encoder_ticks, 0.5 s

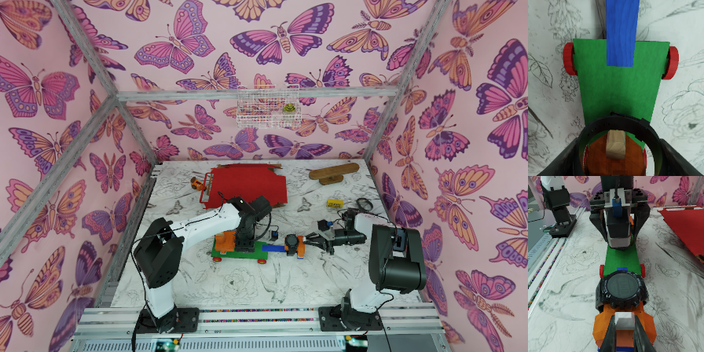R joints -9 94 45 -57 -71 -107, 230 -175 124, 5 95 -31, 100 -6 -1, 15. L joints -49 108 82 -63 -2 45, 241 44 87, 4 1 -100, -100 5 -4, 69. Camera -107 -27 906, 63 0 -77, -1 -100 -1
1945,3113,2555,1402,1237,830,15,1494,3282,2982,1333,2021,2555,69

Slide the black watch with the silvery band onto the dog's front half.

1945,3113,2555,1402,1237,830,14,1513,3257,2950,1336,2009,2563,29
